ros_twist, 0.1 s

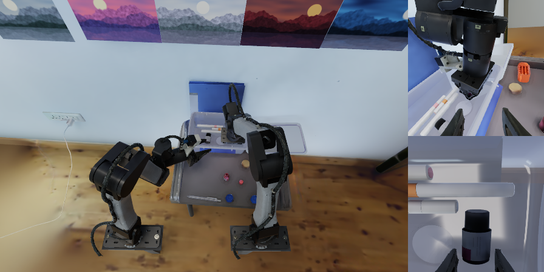R 408 -149 23, 27 -2 -96, -6 -100 1, 39. L 320 -33 129, 42 -90 -11, -91 -41 -11, 43. Camera -116 -32 913, 52 1 -85, 1 -100 0

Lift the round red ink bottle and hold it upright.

right_twist: {linear: {x: 0.000, y: 0.000, z: 0.000}, angular: {x: 0.00, y: 0.00, z: 0.00}}
right_gripper: {position: 0.040}
left_twist: {linear: {x: 0.000, y: 0.000, z: 0.000}, angular: {x: 0.00, y: 0.00, z: 0.00}}
left_gripper: {position: 0.044}
